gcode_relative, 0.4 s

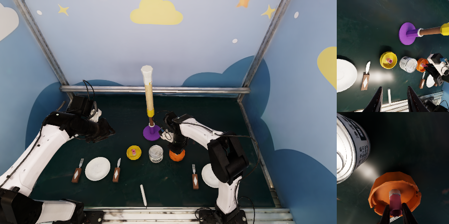R 299 -121 66, 3 1 -100, 78 -62 2, 17. L 293 185 227, 34 -39 -86, 21 -86 47, 38. Camera -125 -53 885, 64 -2 -77, -1 -100 2

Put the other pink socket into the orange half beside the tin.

T1 G91 G1 X0.0 Y0.3 Z0.4 A-0.2 B-0.2 C0.0 S11.5
T2 G91 G1 X0.0 Y0.0 Z0.0 A0.0 B0.0 C0.0 S38.9
